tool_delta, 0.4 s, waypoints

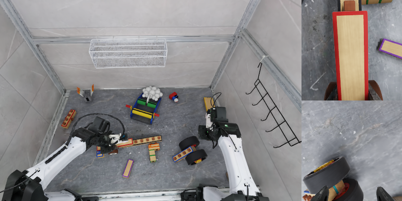R 302 734 351, 7 93 37, 99 -3 -13, 62. L -167 799 317, 41 89 19, 17 13 -98, 31. Camera 912, 2 79 61, 100 -2 0

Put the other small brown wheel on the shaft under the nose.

R496497500503496499499 L490508511481501497469
